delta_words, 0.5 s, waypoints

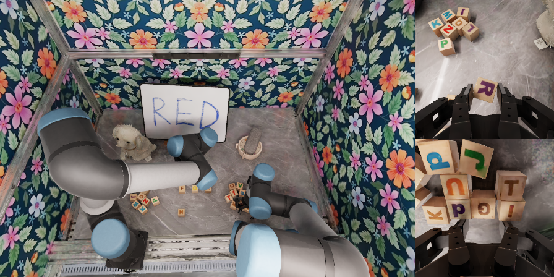R 188 1085 312, -11 96 -26, 92 0 -39, 46. L -127 1022 487, -51 85 -11, -21 0 98, 34. Camera 1115, 1 84 55, 100 -2 0

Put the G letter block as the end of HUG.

R right 11 down 1 away 29 tipaway 0 open 1 L right 25 down 61 away 53 ccw 7 tipleft 1 close 34
